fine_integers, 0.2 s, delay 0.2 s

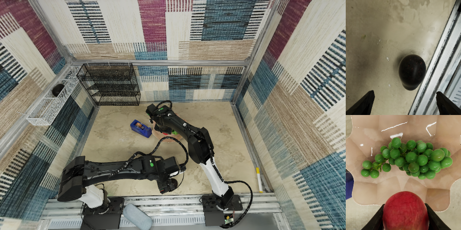R 389 -17 121, 28 -10 -95, -34 -94 -1, 51. L 100 -26 109, 11 -24 -96, -95 -30 -3, 85. Camera -123 -60 895, 64 0 -77, -2 -100 -1
38949,-1720,12089,30155,-5227,4632,5085,10024,-2611,10902,24044,-17807,3504,8529

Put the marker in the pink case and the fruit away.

38924,-1814,11219,30040,-5224,4421,4373,9419,-3465,10034,23852,-17913,2974,8650
